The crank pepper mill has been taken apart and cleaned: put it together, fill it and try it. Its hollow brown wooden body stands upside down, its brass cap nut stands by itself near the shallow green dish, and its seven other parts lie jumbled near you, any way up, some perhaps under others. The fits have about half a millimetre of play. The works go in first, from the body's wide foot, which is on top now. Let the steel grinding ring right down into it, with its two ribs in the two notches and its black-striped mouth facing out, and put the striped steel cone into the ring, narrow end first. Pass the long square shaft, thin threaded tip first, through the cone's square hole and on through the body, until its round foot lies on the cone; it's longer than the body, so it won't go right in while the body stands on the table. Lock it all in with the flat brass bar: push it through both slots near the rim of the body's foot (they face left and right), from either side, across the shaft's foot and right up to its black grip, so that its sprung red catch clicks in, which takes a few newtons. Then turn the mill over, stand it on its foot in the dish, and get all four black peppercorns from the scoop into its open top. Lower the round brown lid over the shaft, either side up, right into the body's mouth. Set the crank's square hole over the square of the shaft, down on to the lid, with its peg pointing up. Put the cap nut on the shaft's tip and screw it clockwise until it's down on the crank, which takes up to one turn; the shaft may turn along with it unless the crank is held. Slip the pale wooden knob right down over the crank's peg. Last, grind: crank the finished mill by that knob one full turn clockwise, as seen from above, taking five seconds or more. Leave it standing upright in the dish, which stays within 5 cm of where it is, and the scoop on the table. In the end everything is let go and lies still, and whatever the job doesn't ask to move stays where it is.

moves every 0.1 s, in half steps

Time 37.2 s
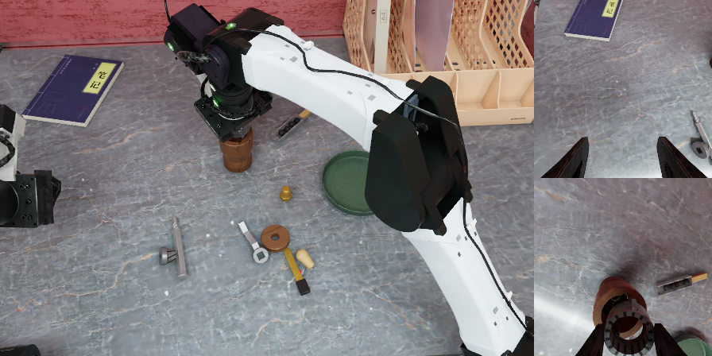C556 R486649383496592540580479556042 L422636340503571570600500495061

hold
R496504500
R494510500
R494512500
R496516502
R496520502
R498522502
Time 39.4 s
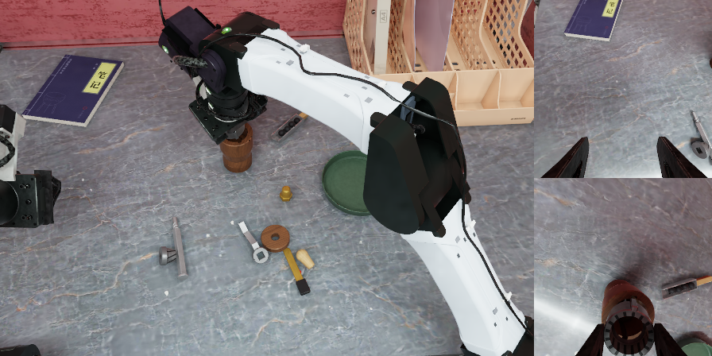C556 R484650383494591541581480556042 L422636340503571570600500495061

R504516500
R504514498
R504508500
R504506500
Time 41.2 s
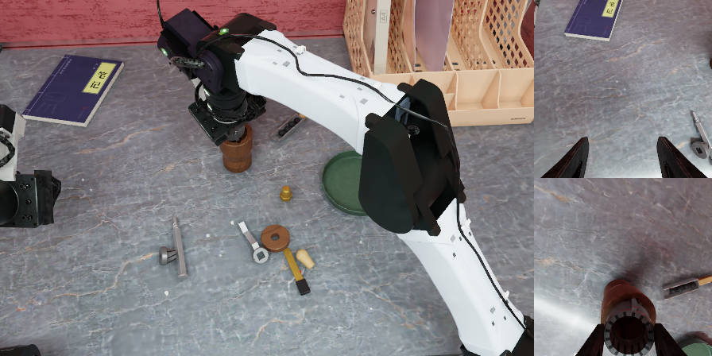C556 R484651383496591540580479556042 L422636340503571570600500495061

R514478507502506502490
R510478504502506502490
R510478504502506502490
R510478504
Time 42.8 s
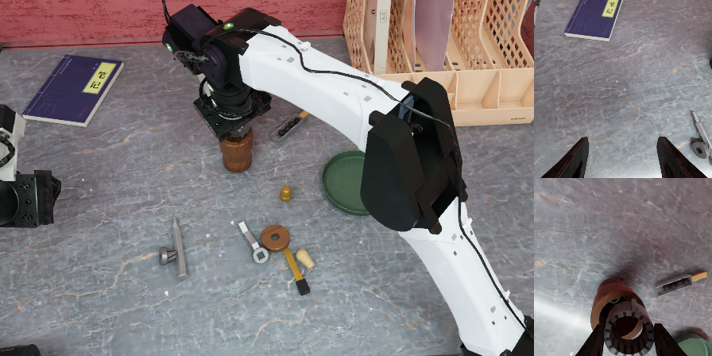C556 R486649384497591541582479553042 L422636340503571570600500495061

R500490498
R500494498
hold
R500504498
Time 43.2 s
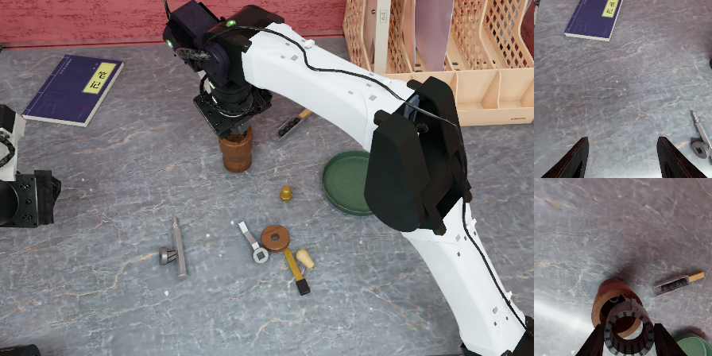C556 R486648384496591542582479553042 L422636340503571570600500495061

R500504498
R500504498
R500504498
R500506498
R500504498
R500504498
hold
R500504498
R496510494
R492514492
R491514490
R488508493
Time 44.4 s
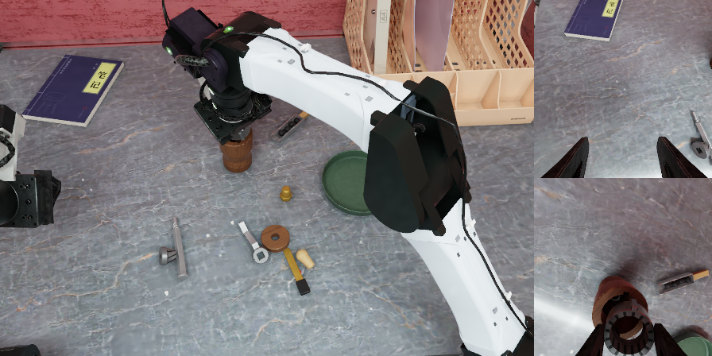C556 R486651382498592540582479554042 L422636340503571570600500495061

R490502498
R492498502
R496502502
R496504502
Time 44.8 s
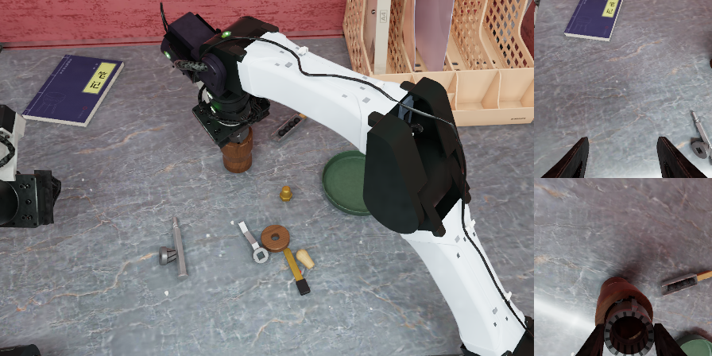C556 R485652382497591541581479554042 L422636340503571570600500495061

R496504500
R494500498
R494500498
R492498498
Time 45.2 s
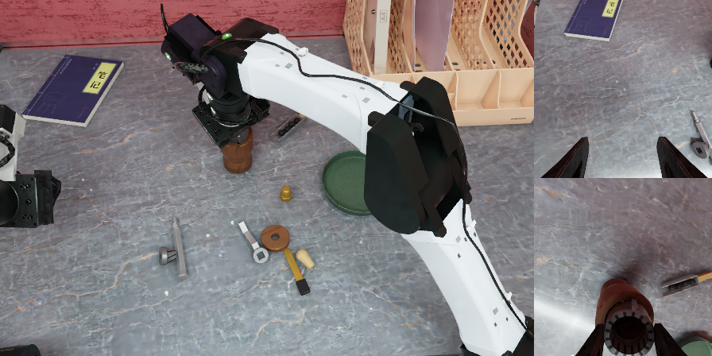C556 R485652382497591541581479554042 L422636340503571570600500495061

R488498495
R488498495
R490498498
R492498500
R494498502
R494498502
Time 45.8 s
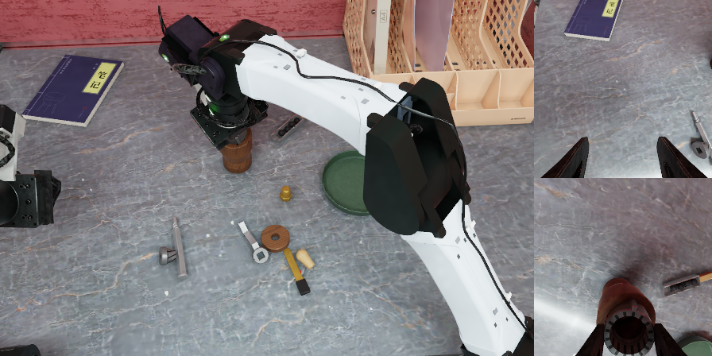C556 R485652382497591541581479554042 L422636340503571570600500495061

R494498502
R494500502
R496504500
R500510500
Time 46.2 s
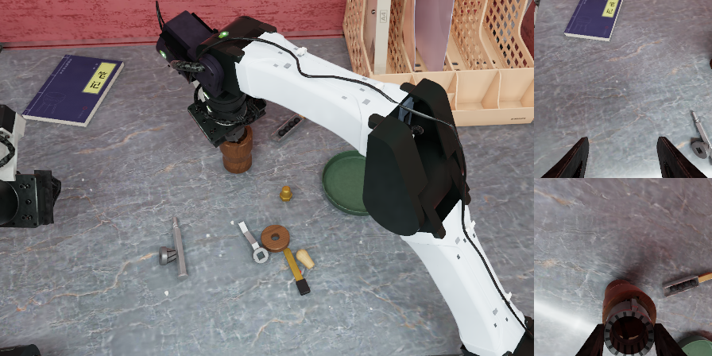C556 R484650382495591542582480553042 L422636340503571570600500495061

R502512500
R504512502
R504512502
R502512500
R502510502
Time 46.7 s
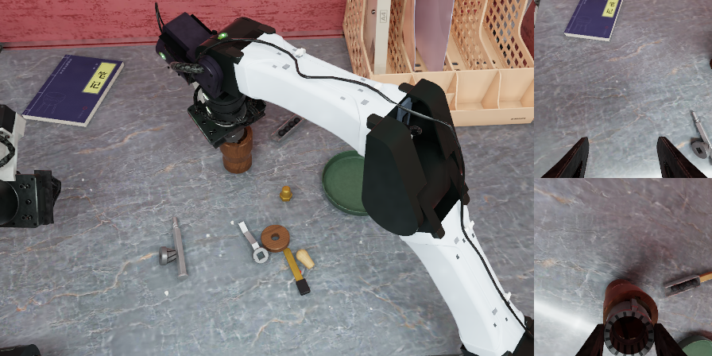C556 R483651382496591542582480553042 L422636340503571570600500495061

R502506502
R502506502
R502506500
R502506500
R502506500
R502506500
R502506500
R502506500
R502506500
R502506500
R502506500
R502490500
R500476500
R506478502498502500490
R512478503498504500490
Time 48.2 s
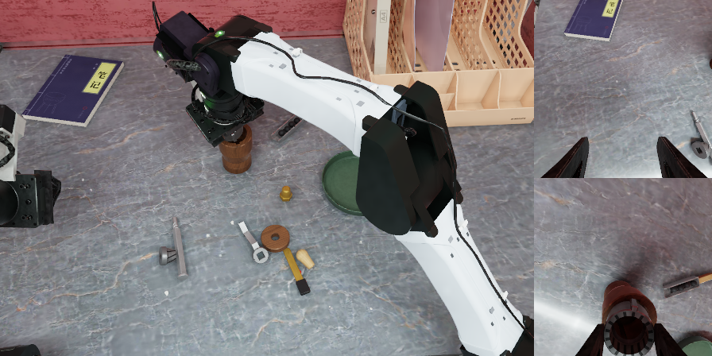C556 R483651382497591541582479553042 L422636340503571570600500495061

R518480503498506502490
R518480503496506502490
R516480503498506502490
R514480503
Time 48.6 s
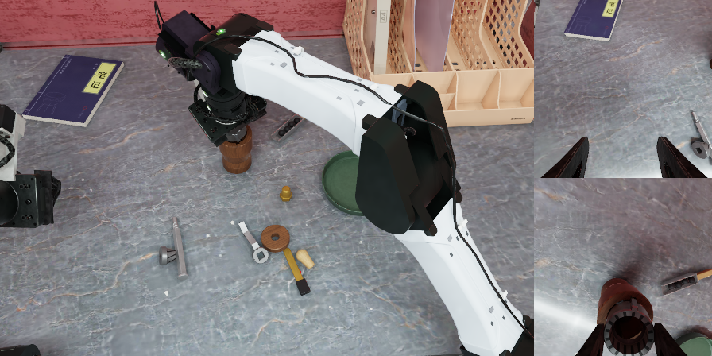C556 R485651382499592540583478552042 L422636340503571570600500495061

R508478502
R502474500
R500474502502502506490
R500472502502502506490
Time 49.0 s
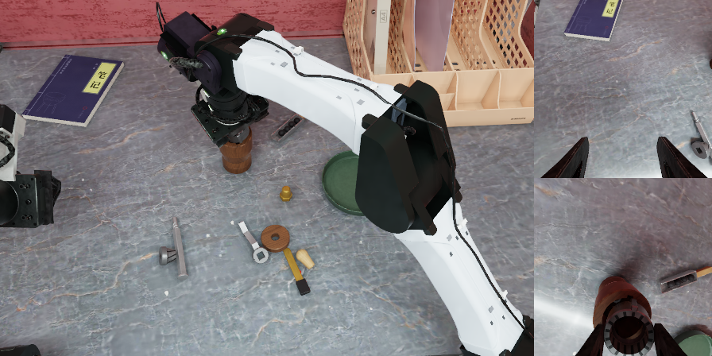C556 R486651382500592539583478551042 L422636340503571570600500495061

R498472502502500506490
R498476502502500506490
R498482500
R498486498
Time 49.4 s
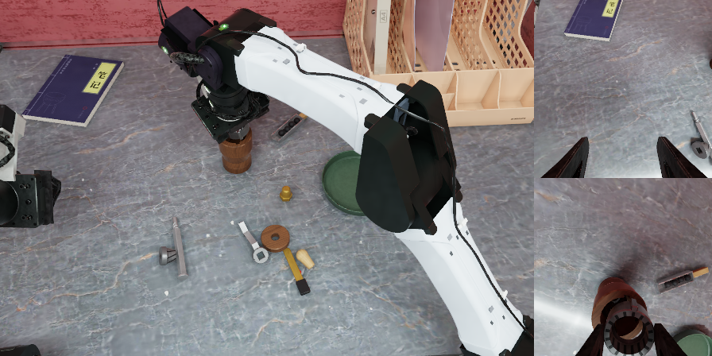C556 R486650383499592540583478551042 L422636340503571570600500495061

R496488498
R496486498
R496488498
R498486500
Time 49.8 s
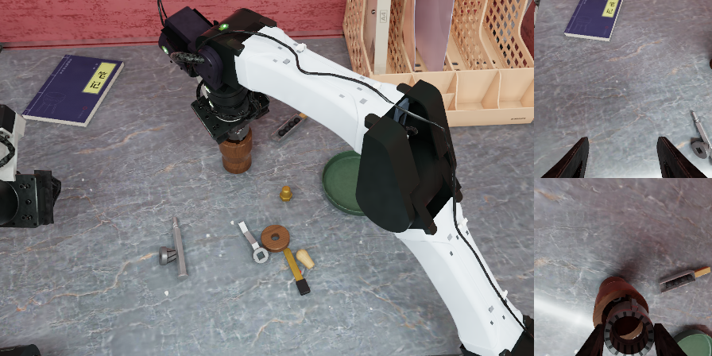C556 R486650383499592539583479551042 L422636340503571570600500495061

R498488500
R498488500
R500488500
R500492500
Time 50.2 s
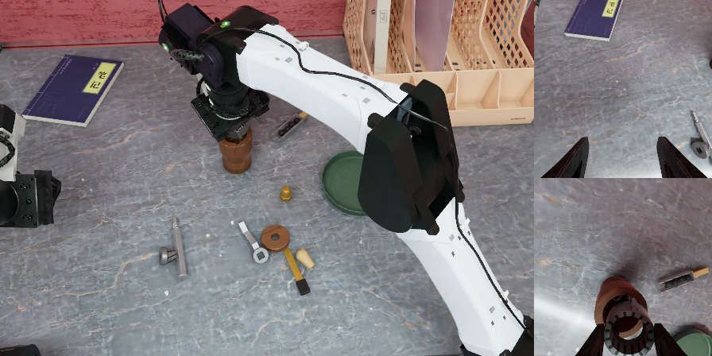C556 R485648382498592540584480551042 L422636340503571570600500495061

hold
R500504500
R500506500
R500506500
R500506500
R500506500
R500506500
R498514498498506498490
